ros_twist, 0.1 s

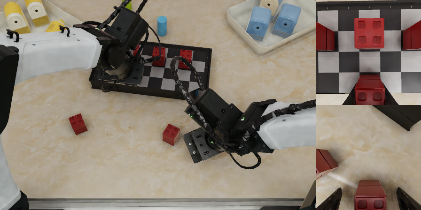R 199 -104 16, 39 18 -91, 43 -90 1, 80. L 361 87 59, 42 -7 -90, -17 -99 0, 31. Camera -127 3 713, 52 1 -85, -1 -100 -1

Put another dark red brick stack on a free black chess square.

right_twist: {linear: {x: -0.005, y: 0.005, z: 0.002}, angular: {x: 0.00, y: 0.00, z: 0.00}}
right_gripper: {position: 0.076}
left_twist: {linear: {x: 0.000, y: 0.000, z: 0.000}, angular: {x: 0.00, y: 0.00, z: 0.00}}
left_gripper: {position: 0.029}
